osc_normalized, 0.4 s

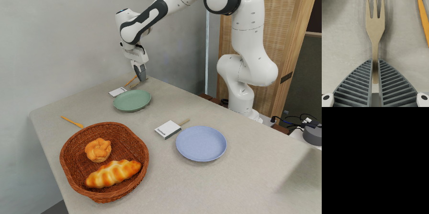R 229 -493 30, -10 2 -99, -1 -100 -2, 9. Camera 745 412 514, -47 -69 -56, -78 62 -11

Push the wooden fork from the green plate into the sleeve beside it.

[0.001, 0.000, -0.053, -0.014, 0.028, 0.005, 0.87]
